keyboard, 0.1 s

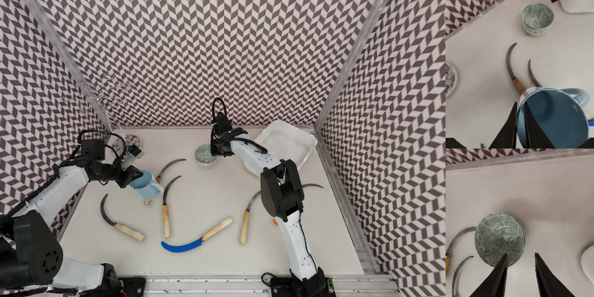R -25 701 554, -23 86 45, 97 19 14, 39. L -335 656 408, 45 78 44, 72 -2 -69, 11. Camera 798, -1 78 63, 100 1 0

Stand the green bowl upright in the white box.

R> a1 f7 w2 L> x11
